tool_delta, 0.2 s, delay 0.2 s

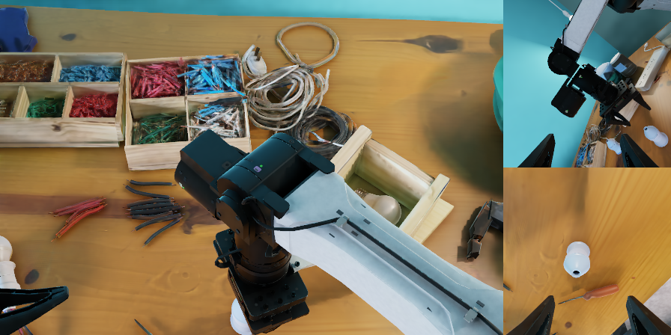R 31 675 260, -1 100 -4, 39 -3 -92, 71. L -137 520 171, 90 -13 41, 34 80 -50, 63. Camera 792, 3 84 55, 100 -4 0

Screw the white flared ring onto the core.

R501503484503499500501 L500500500500500500501
